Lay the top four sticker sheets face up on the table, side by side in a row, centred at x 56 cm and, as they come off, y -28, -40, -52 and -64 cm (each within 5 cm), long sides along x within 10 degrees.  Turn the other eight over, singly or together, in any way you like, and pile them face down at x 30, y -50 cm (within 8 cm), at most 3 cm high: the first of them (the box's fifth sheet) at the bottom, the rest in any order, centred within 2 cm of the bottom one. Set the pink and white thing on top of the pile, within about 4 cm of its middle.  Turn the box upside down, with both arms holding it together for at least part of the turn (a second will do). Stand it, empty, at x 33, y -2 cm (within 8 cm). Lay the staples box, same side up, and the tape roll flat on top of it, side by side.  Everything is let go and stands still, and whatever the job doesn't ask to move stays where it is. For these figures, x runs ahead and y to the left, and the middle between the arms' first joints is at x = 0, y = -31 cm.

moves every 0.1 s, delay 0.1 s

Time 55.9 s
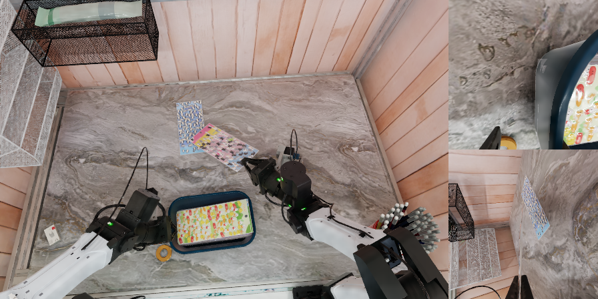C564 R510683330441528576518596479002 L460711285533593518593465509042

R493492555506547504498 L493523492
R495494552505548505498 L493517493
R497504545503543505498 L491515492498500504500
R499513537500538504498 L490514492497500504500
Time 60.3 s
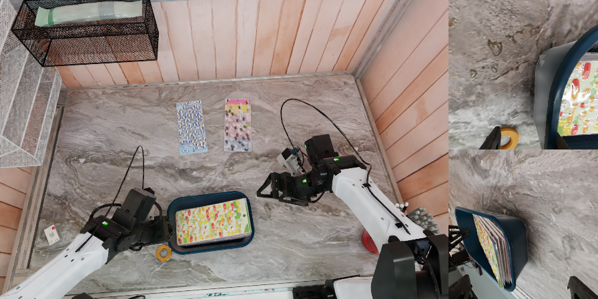C564 R531689300429570495570571506090 L458708285532593517593466511043

R479516468499473508500 L501497504
R467521481501484509500 L501497505
R459518490502492510500 L501497504
R456513497503498510500 L501497504
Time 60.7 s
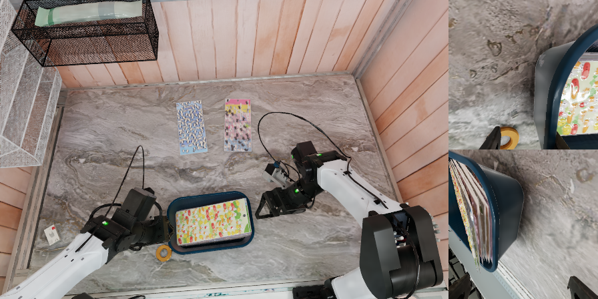C564 R530697289436571471567570524090 L458708285532593517594466510043

R454508504503502511500 L500498503
R453506505502503511500 L500498504
R464502504501503510500 L500498504
R474498503499503510500 L501498504
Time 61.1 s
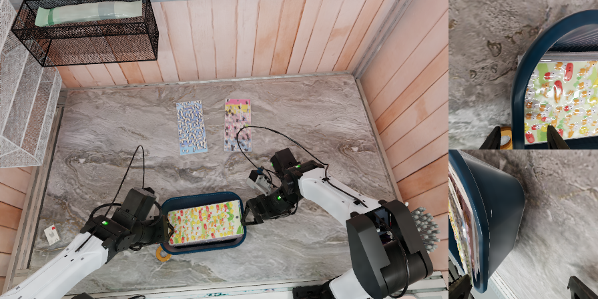C564 R520702288436572471566570528090 L458708285532593517594466510043

R484494503499504510500 L501498503
R487494501499503509500 L501498503
R487494500499502509500 L501498503
R488493500499501509500 L501498503
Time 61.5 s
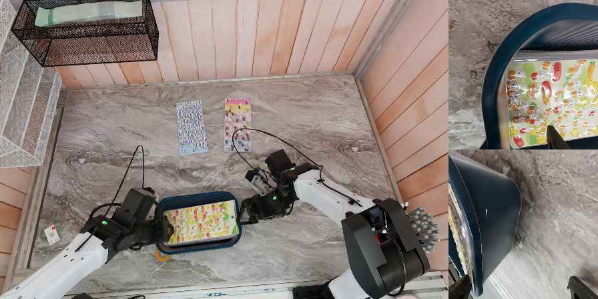C564 R518703288435571472566570527090 L458707285532593517594466510043

R488493499499501509500 L501498503
R488493499499501509500 L501498503
R488493499499501509500 L501498503
R488493499499501509500 L501499502
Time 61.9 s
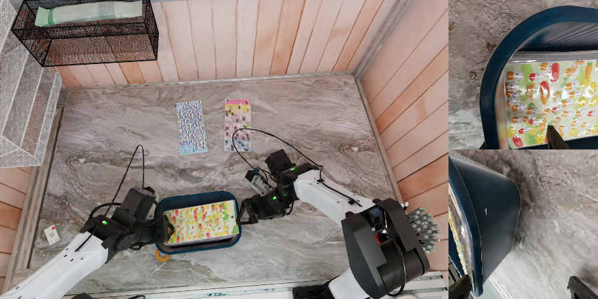C564 R518703288435571472566570526090 L458707285532593517594466510043

R488493499499501509500
R489493499499501508500
R491493499499500507500
R492493499499500506500 L502499501
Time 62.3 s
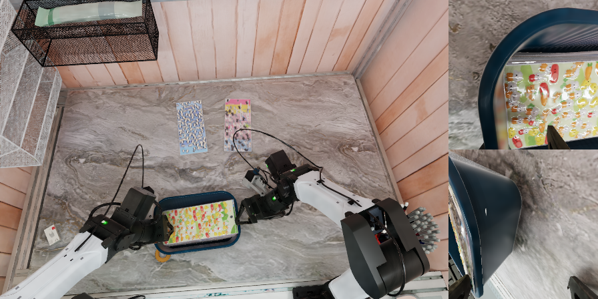C564 R517703289433569473565572525090 L458707285531593518594467510043

R492493499499499505500 L503499501
R492493499499499505500 L503499501
R493493498499499505500 L503499501
R493493498499499505500 L503499501
R493493498499499505500 L503499501
R493493498499499505500 L503499501
R493493499499499505500 L503499501
R493493498499499505500 L503499501
R494494499499499504500 L503499501
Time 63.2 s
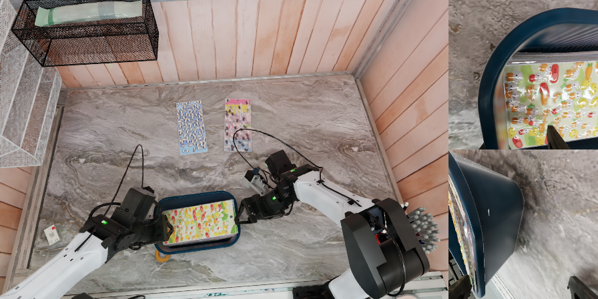C564 R516703289432568473563573525090 L458707285531593518594467510043

R496495499499500503500
R497495499499500503500
R498496499
R498496498
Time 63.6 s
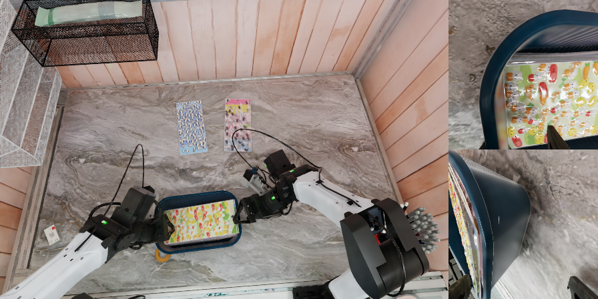C564 R516703289431568474562574526090 L458707286532593518593466509043

R498496498
R499496497
R499496497 L493498501500500501492
R499496497 L487496502500500501492
R499496497 L482494502500500501487
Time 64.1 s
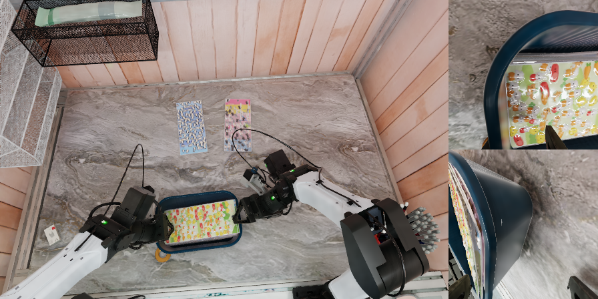C564 R515703289431567474562574526090 L458707286533593518593465510037

R499496497 L479494500499501501491
R499496497 L484497496498502502469
R499497497 L489500493498502502473
R500497498 L494501491498502502491
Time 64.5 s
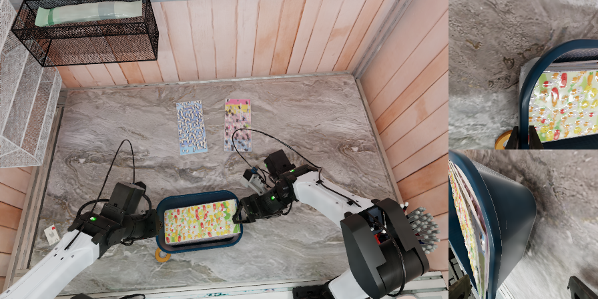C564 R515702289430566474561575526090 L454705289533592520593465510009

R500498498 L495501492498501501493
R501498498 L495501492498501501493
R501499499 L495501493498501501493
R501499499 L495501493
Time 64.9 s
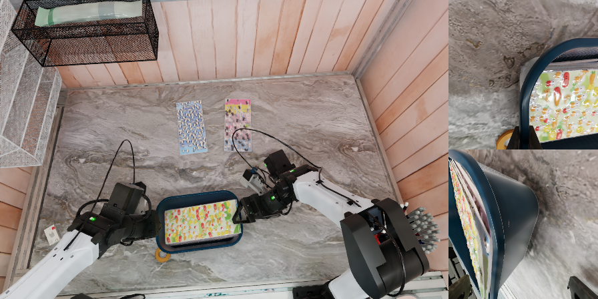C564 R515702289430566473561575526090 L454705288533592520593465509008

R501499499 L496501493
R501499499 L504502493
R501499499 L512502493
L517502494
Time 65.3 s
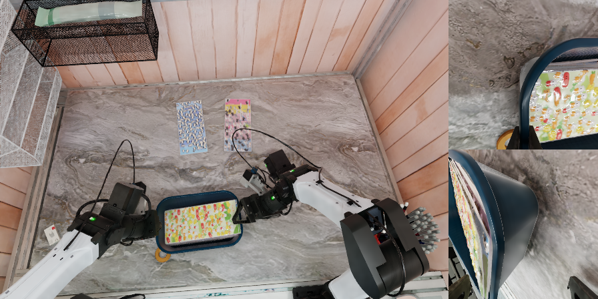C564 R515702289430566473561575525090 L454705288533592520593465509008

L518502496
L514502499
L508501500
L507502500
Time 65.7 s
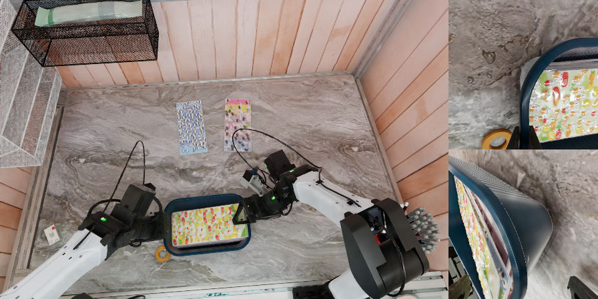C564 R515702288430566472561575525090 L459705287533593518594465508008

L507502500
L509502501
L509502501
L509502500
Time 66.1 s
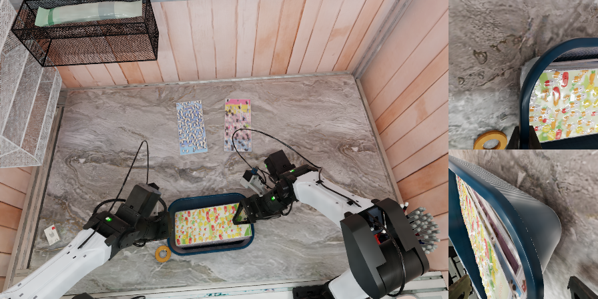C564 R515702288430566472561575525090 L462705287533593518594466508008

L507502500
L504502500
L502502500
L501502499
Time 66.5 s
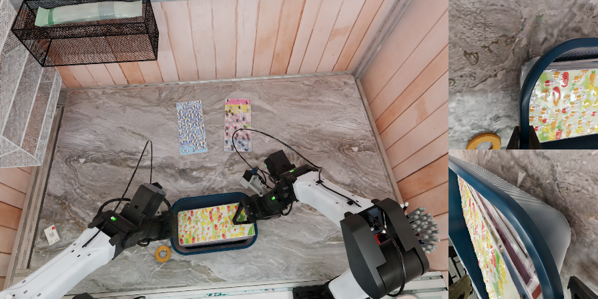C564 R515702288430566472561575525090 L464705287532593518594466508008

hold
L501502499499499501514
L500502500499499501509
L500502500499499501507
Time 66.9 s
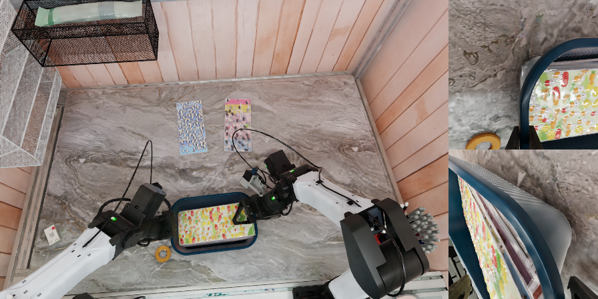C564 R515702288430566472561575525090 L464705288532593518593466509014

L499503498
L498504497
L498505496
L498504496
L498505496
L498505496
L498505496
L498505496
L498504496
L498504497
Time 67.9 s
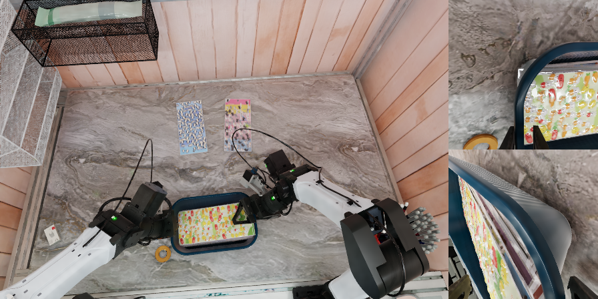C564 R515702288430566473561575525090 L465704288533593519593465509017

L497504498
L497503498
L497503498
L497503498
L497503498
L497503498
L497503498
L497503498
L497503498
L497502498
L497502498
L497502498
L498502498
L498502498
L498502498
L498502498
L498502498
L498502497
L498501498
R499504498501498497479 L498501498
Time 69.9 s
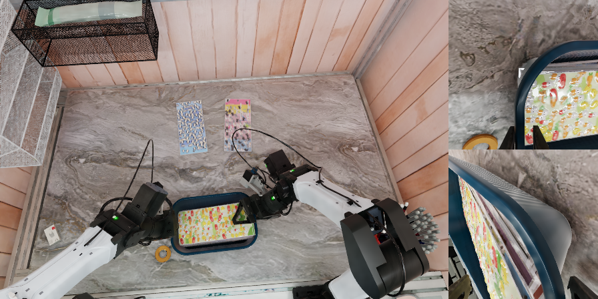C564 R515702288430566473561575525090 L465705288533593518593465509017

R499507495502497493479 L498502498
R500507496502497493489 L498501498
R501507498502498494500 L498501498
R508505501501500495500 L498501498
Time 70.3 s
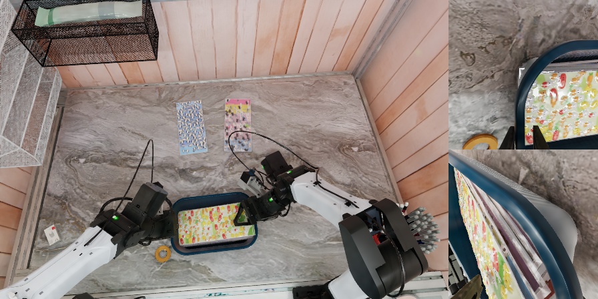C564 R514703287432567471561574528070 L465705288532593518593465509017

R514504501501500496500 L498501498
R518503501 L498501498
R521502501500499498500 L498501498
R522501499500499499500 L499501499
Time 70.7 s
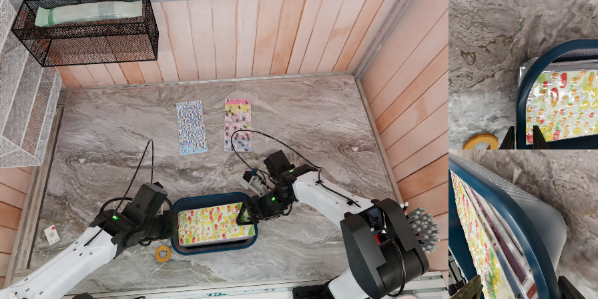C564 R517703288432568472562573528070 L464705287532593518593466510017

R521500497499499500500
R520499495
R519499494498499501500
R519498494498499501500
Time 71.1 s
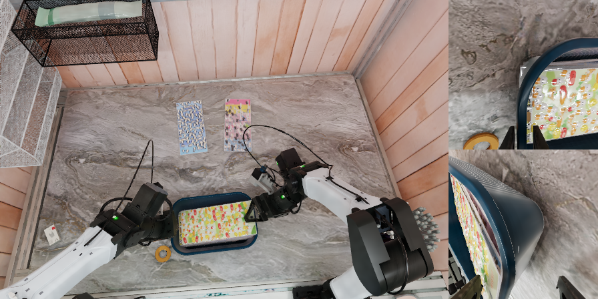C564 R523702290431567474562574527070 L464705287532593518594466510017

R519497494497500502500
R513498492497499502500
R507498492497498501500
R504494492498498500514
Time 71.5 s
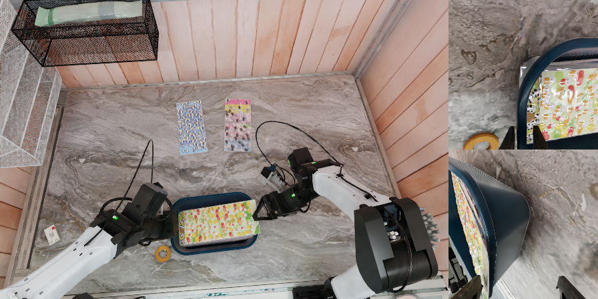C564 R528702290429566475561575526070 L464705287532593518594466510017

R505490493498498500514
R503487495496505509496
R499486496495511518492
R496487495493517525488
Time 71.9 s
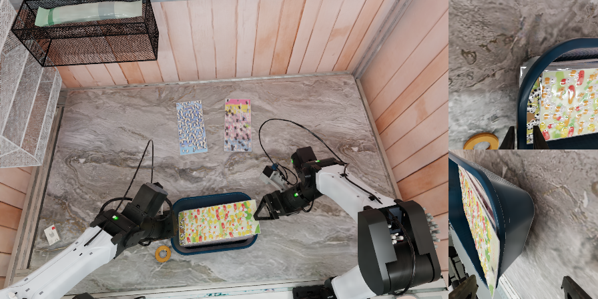C564 R529699291426563476558578525076 L464705287532593518594466510017

R492488494492518529492
R489485498493520531486
R489483503494521532491
R491487503496515523475
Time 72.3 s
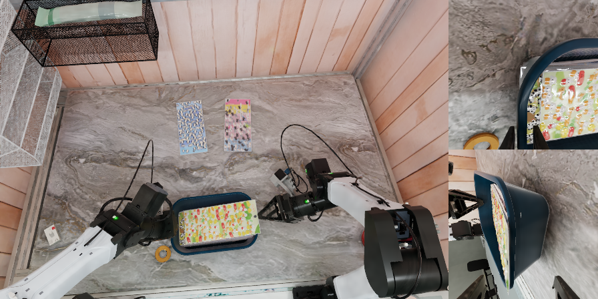C564 R528696289409540488539592508060 L464705287532593518594466510017

R494492506499508515480
R496495507500503508489
R498499502499502505500
R499502498497501503500
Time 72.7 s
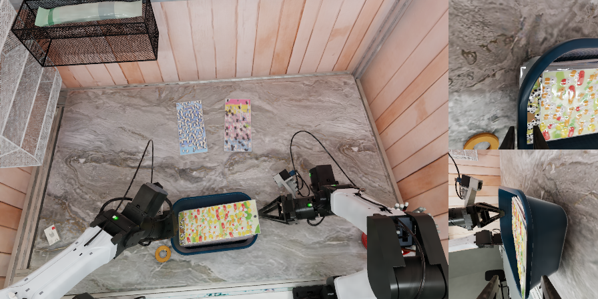C564 R526693290404527497526596506038 L464705287532593518594466510017

R499503497496501502500
R500504495495501501500
R500505495495501501500
R500505495496501501500
